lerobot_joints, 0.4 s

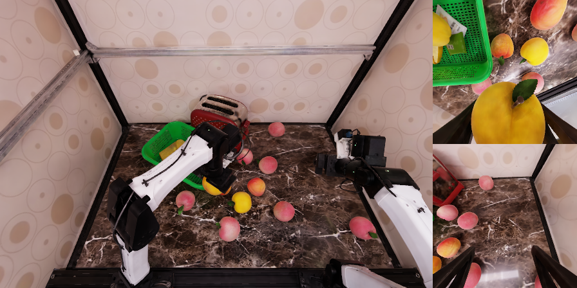R joints 1 66 59 -38 1 0, 335 -337 225, 68 -7 -73, -10 -100 1, 90. L joints -42 109 107 -86 0 -4, 275 69 190, 2 -2 -100, -59 -81 0, 82. Camera -54 62 800, 64 0 -77, 0 -100 0
{"right_j1.pos": 1.0, "right_j2.pos": 66.4, "right_j3.pos": 59.0, "right_j4.pos": -38.4, "right_j5.pos": 1.1, "right_j6.pos": -0.1, "right_grip.pos": 100, "left_j1.pos": -41.6, "left_j2.pos": 109.4, "left_j3.pos": 106.7, "left_j4.pos": -86.3, "left_j5.pos": -0.3, "left_j6.pos": -4.5, "left_grip.pos": 90}

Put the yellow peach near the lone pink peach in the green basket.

{"right_j1.pos": 1.0, "right_j2.pos": 66.4, "right_j3.pos": 59.0, "right_j4.pos": -38.4, "right_j5.pos": 1.1, "right_j6.pos": -0.1, "right_grip.pos": 100, "left_j1.pos": -24.8, "left_j2.pos": 121.8, "left_j3.pos": 119.4, "left_j4.pos": -86.6, "left_j5.pos": 0.2, "left_j6.pos": 9.3, "left_grip.pos": 85}
